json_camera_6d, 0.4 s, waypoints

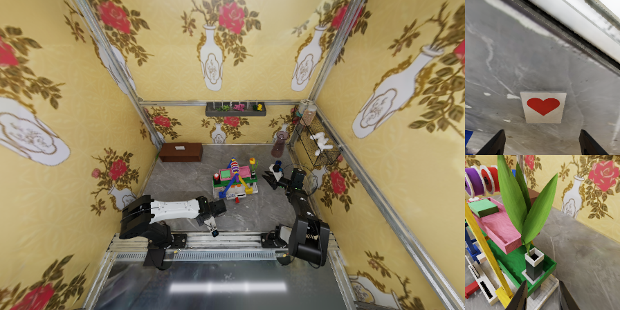R 195 116 817, -75 -31 59, 63 -63 46, 30. L -146 356 808, -10 47 88, -86 41 -31, 69. Camera 893, -1 -65 -76
{"right": {"position": [0.195, 0.116, 0.817], "rotation": [-0.225, -0.712, -0.665, 0.628, -0.628, 0.460], "gripper": 0.030}, "left": {"position": [-0.146, 0.356, 0.808], "rotation": [0.502, 0.784, -0.364, -0.859, 0.405, -0.312], "gripper": 0.069}}

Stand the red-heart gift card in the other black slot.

{"right": {"position": [0.195, 0.116, 0.817], "rotation": [-0.225, -0.712, -0.665, 0.628, -0.628, 0.460], "gripper": 0.030}, "left": {"position": [-0.148, 0.376, 0.837], "rotation": [0.507, 0.784, -0.357, -0.854, 0.402, -0.330], "gripper": 0.070}}
